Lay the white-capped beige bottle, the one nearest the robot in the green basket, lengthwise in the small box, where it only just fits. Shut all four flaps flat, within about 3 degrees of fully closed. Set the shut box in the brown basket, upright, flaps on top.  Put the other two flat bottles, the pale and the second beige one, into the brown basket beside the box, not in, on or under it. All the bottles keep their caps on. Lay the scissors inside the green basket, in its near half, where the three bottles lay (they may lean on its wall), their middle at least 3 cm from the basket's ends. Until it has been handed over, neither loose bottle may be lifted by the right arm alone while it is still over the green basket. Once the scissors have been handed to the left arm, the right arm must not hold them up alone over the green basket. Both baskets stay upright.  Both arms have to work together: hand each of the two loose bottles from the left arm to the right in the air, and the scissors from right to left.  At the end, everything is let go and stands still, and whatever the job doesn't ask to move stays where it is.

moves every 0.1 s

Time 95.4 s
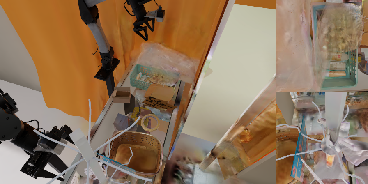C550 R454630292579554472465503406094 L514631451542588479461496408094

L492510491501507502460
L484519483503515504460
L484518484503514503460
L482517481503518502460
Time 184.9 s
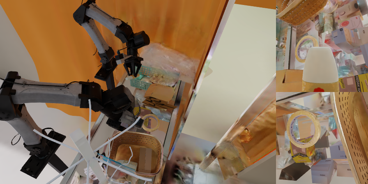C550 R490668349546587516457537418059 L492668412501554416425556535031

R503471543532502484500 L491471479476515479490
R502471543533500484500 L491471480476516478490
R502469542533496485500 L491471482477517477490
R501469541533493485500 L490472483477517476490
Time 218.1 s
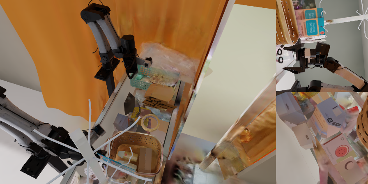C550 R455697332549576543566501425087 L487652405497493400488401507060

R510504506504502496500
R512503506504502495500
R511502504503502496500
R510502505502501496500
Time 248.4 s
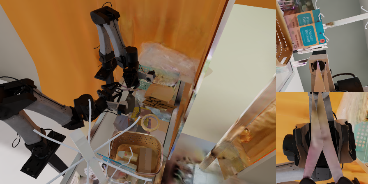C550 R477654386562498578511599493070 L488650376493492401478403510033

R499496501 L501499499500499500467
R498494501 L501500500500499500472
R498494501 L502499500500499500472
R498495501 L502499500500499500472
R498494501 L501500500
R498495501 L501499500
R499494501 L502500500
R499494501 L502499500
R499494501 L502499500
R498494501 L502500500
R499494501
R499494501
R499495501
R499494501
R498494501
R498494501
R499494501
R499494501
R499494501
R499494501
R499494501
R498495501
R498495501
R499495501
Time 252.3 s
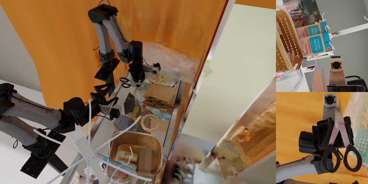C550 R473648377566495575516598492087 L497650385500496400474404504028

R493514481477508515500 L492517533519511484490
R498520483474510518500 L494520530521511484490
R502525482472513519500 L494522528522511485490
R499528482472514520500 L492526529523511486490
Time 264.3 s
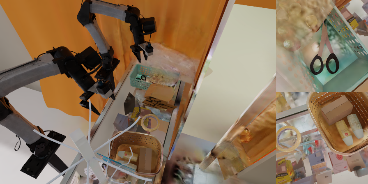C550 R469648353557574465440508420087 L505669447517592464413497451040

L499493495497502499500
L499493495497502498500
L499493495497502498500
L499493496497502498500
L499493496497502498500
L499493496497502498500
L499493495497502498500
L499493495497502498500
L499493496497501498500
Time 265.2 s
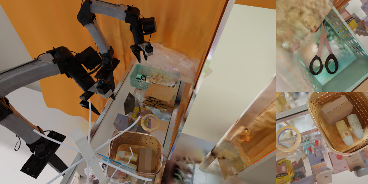C550 R469648353557574465440508420087 L505669446516592464413496451040

L499493497498501498500
L500493497
L500493497
L500493497
L500493497
L500493497
L500493498
L500493498
L500494498
L500494498
L500494498
L500494498
L500494498
L500494498
L500495498
L501496498
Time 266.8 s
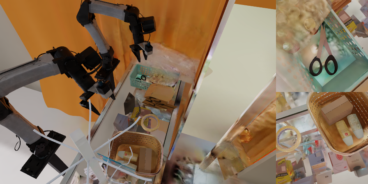C550 R469648353557574465440508420087 L505668446518591462413497452040

L501498499
hold
hold
hold
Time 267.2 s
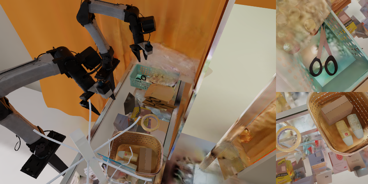C550 R469648353557574465440508420087 L505667446518591462413497452040

hold
hold
hold
hold
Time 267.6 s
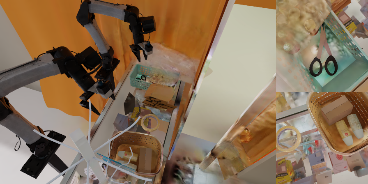C550 R469648353557574465440508420087 L505667446518591462413497452040

done
